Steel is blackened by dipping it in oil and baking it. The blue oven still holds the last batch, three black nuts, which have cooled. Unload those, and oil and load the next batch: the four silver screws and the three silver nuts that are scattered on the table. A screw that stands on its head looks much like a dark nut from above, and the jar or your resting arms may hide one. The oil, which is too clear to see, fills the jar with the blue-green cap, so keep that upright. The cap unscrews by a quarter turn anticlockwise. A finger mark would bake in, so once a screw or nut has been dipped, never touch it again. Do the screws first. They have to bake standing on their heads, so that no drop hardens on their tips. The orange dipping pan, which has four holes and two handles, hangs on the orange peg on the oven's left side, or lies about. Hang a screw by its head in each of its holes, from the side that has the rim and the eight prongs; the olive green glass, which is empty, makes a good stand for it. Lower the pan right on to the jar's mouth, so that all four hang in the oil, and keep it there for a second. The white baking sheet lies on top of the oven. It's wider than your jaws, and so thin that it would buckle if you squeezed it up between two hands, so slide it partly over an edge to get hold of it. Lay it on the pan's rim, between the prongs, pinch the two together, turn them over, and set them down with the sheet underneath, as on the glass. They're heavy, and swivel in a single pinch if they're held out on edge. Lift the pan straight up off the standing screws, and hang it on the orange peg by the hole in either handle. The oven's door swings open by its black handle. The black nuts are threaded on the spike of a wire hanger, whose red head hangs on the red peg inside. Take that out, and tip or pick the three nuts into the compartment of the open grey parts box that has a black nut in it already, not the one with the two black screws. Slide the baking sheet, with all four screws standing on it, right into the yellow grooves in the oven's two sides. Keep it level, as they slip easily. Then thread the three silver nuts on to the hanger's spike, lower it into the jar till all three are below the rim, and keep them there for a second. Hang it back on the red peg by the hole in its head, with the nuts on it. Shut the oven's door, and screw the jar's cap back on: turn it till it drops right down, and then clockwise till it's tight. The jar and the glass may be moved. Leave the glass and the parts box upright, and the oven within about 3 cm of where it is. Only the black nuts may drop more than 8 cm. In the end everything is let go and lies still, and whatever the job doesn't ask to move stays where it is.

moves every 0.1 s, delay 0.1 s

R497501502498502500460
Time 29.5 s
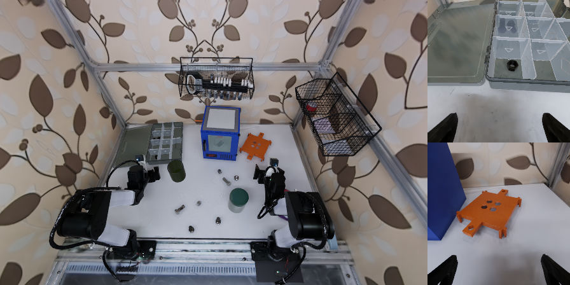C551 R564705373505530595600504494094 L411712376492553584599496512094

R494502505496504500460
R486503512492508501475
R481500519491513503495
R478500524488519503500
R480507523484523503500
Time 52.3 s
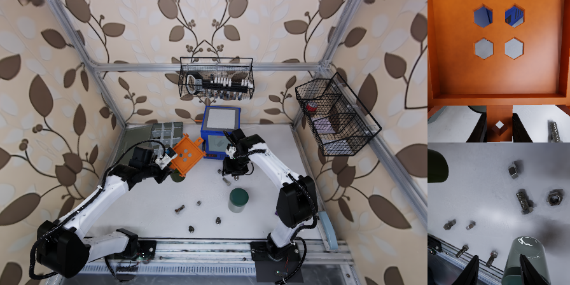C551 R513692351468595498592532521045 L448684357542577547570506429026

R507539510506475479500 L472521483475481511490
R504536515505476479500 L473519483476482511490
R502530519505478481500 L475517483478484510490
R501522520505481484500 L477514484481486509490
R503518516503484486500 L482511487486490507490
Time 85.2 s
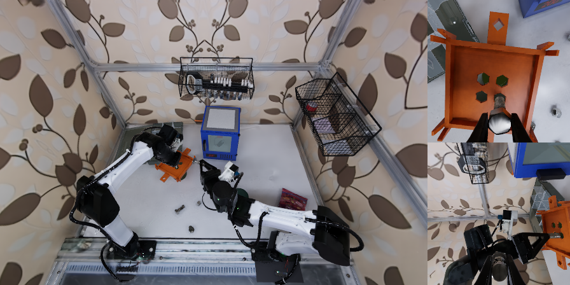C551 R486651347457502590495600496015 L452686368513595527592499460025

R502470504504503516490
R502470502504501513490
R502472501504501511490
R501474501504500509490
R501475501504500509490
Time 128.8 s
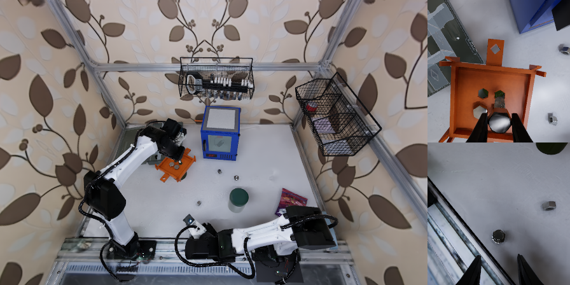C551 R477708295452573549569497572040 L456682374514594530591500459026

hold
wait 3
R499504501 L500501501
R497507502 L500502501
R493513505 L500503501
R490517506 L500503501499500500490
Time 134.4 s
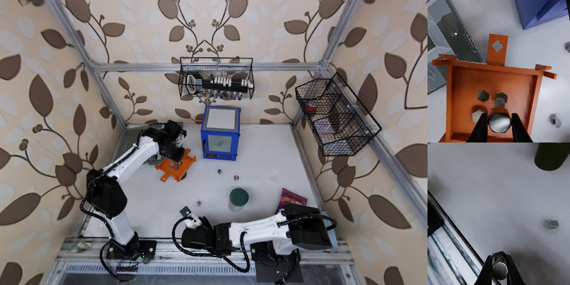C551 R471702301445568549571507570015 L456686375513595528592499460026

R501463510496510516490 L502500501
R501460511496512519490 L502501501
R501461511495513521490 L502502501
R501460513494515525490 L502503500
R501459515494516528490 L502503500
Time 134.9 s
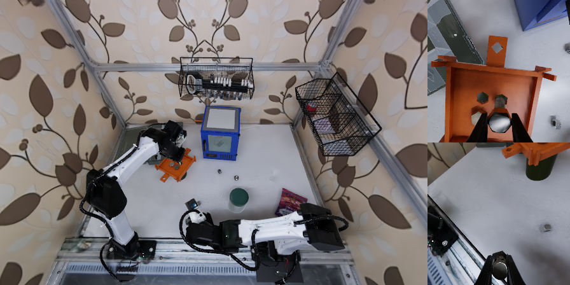C551 R472690303439559552576525560015 L456687375513595529592499460026

R501462515494516529490 L501504500
R502466515493516528490 L501505500
R502466515493516529490 L501505500
R502464515493516530490 L500505500
R503463515493516531490 L500505500
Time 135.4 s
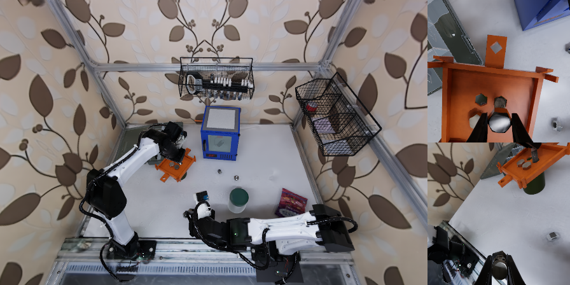C551 R472681307433546558574549547015 L456688375514595529592499460026

R503462515493516531490 L500506500
R504461515493516531490 L500505500
R504461515494516531490 L500505500
R505462515494516531490 L500504500
R506462515493516532490 L500503500
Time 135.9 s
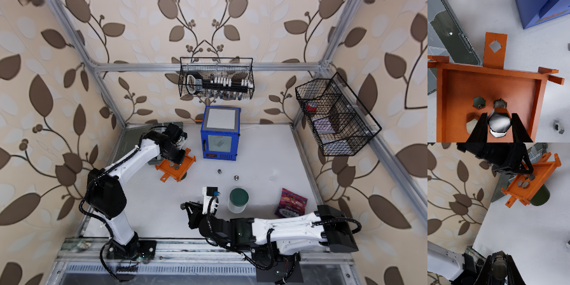C551 R472670312432530567562572531015 L456691375514595528592499460026

R507462514493515532490
R508462514493515532490
R508462513493515531490
R508462513493515531490
R507462513493515531490
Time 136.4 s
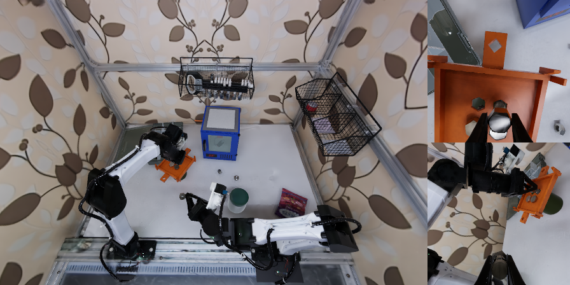C551 R475658317439513578538591515015 L456691375514595528592499460026

R505462512494514530490
R502467509495510525490
R503470508495510525490
R503474507496509524490
R502477507496509522490
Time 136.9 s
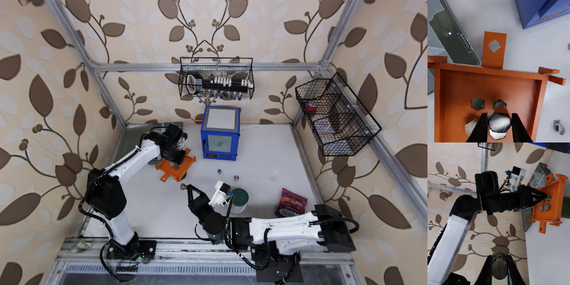C551 R476650321449503586515599506015 L456691375514595528592499460026

R503481508496509523490
R503483508495510525490
R503486507496508522490
R503488507496508523490
R504489508495509524490
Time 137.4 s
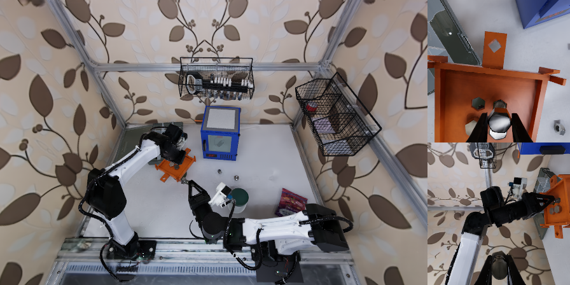C551 R478648323459497591495600501015 L456691375514595529592499460026

R503490507496508521490
R502491505497505516490
R501490503499503511490
R500490502499501508490
R499492502500500505490
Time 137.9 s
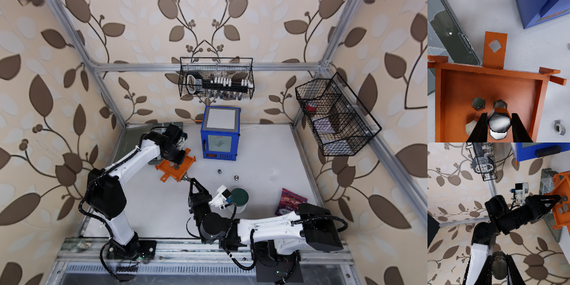C551 R479647325466494594480598499015 L456691375514595529592499460026

R498493501500500504490
R498495501
R497498500
hold
hold
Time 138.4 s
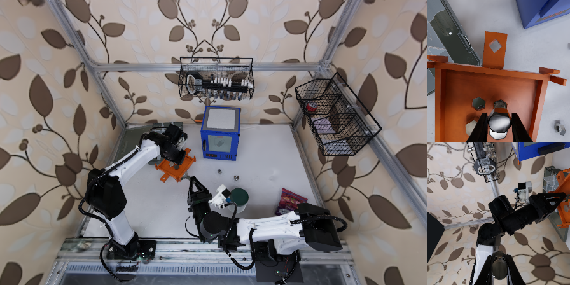C551 R479645325467493594476597499015 L456691375514595529592499460026

hold
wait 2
L500500501501500500520
L500500500501500500520
L500500500501500500518
hold
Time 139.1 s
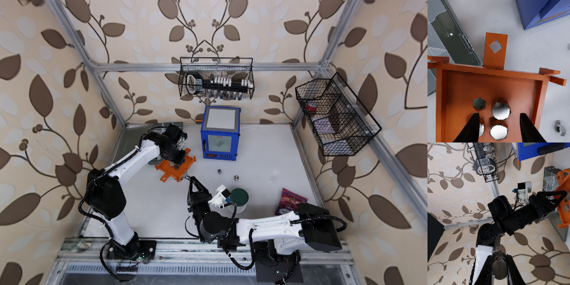C551 R479645325467493594476597499015 L456691375514594530592499460044

L500502500
L500503499
L500502500
L500501500
L500493499499500500500
L501486498498499499500
L502473492495498495500
L504462487493497491500
L505459477488496486500
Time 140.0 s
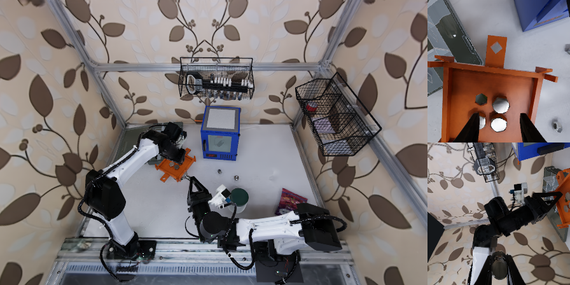C551 R479645325467493594476597499015 L457684375515594530592497461044

L505459468484495482500
L504459462481494479500
L504456459480492478500
L506455458480493476500
L508455457479493476500
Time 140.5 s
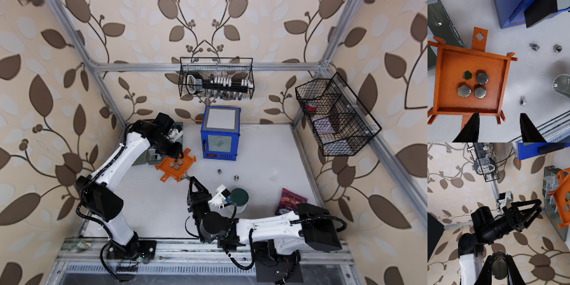C551 R479645325467493594476597499015 L459671366532593519591475468044

L508457457478493475500
L509457457478493475500
L510462457478493474500
L510464457478493474500
L510469458479493474500
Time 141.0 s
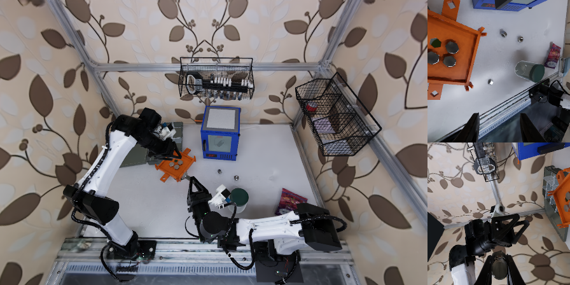C551 R479645325467493594476597499015 L460656354554584505583447484044

L511475459478494474500
L511479460477494473500
L512478464477494473500
L512477468479494473500
L512476474483495475500
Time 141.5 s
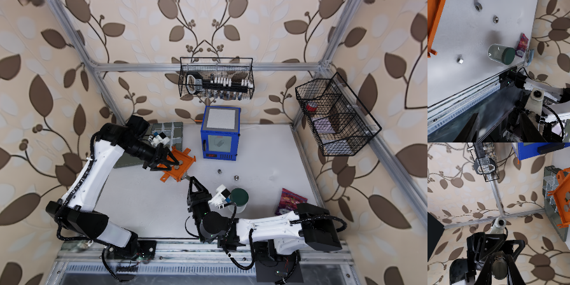C551 R479645325467493594476597499015 L462649340574567495567426506044

L510478479485495478500
L508481488489497483500
L507484492490497485500
L507486493491498486500
L506487492491498486500
